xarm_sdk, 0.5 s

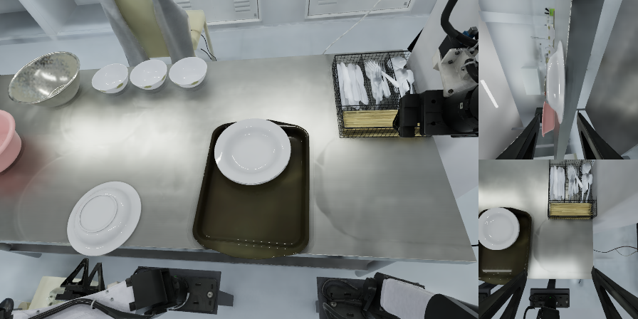R 276 -276 315, 48 0 -88, 0 -100 0, 90. L 48 481 13, 100 4 -8, -8 -4 -100, 50. Camera -24 -23 713, 49 15 -86, 7 -99 -13
right.set_servo_cartesian([275.8, -276.0, 315.1, -179.8, -28.8, 0.0])
right.set_gripper_position(836)
left.set_servo_cartesian([48.5, 481.4, 12.7, -94.9, -2.3, -87.5])
left.set_gripper_position(463)

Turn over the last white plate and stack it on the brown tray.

right.set_servo_cartesian([275.8, -275.8, 315.3, -179.8, -28.8, 0.0])
right.set_gripper_position(848)
left.set_servo_cartesian([80.6, 489.9, 7.1, -93.8, 0.2, -86.1])
left.set_gripper_position(298)
